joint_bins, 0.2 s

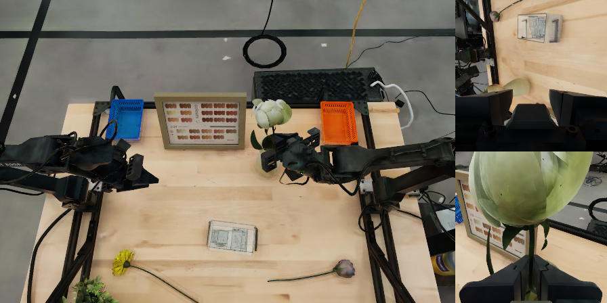R joints -1 74 49 -16 44 -139, 132 -124 229, 72 52 -46, 51 -85 -15, 3. L joints 1 47 51 -45 1 -89, -12 203 255, -4 -75 -66, 2 66 -75, 45. Camera -275 -10 1047, 40 2 -91, 1 -100 -1

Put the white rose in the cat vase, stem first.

128 129 124 134 128 128 0 128 128 128 128 128 128 145
